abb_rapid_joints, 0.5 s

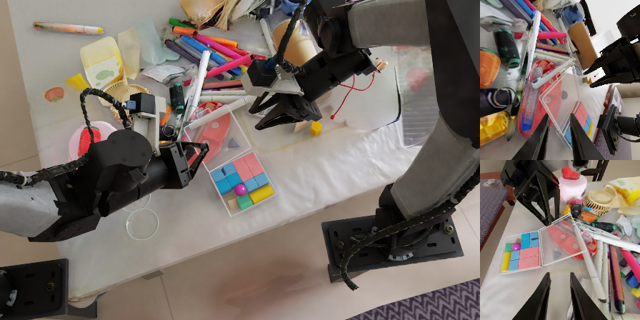R joints 11 97 47 -40 -53 -88, 221 -129 62, -17 78 -60, 98 18 -5, 29. L joints -65 93 22 39 -9 -54, 181 -17 51, 49 -69 -52, -31 -70 64, 30. Camera -107 -52 700, 37 -5 -93, -14 -99 0
T_ROB_R: MoveAbsJ [11.4,97.5,46.8,-40.4,-52.9,-87.9], vmax, fine, tool0;
T_ROB_R: g_MoveTo 29.4;
T_ROB_L: MoveAbsJ [-65.1,93.4,21.9,39.5,-9.1,-54.3], vmax, fine, tool0;
T_ROB_L: g_MoveTo 30.1;

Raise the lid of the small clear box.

T_ROB_R: MoveAbsJ [11.4,98.0,45.8,-40.0,-54.8,-89.0], vmax, fine, tool0;
T_ROB_R: g_MoveTo 29.3;
T_ROB_L: MoveAbsJ [-64.7,93.5,22.6,39.9,-8.8,-54.1], vmax, fine, tool0;
T_ROB_L: g_MoveTo 30.0;
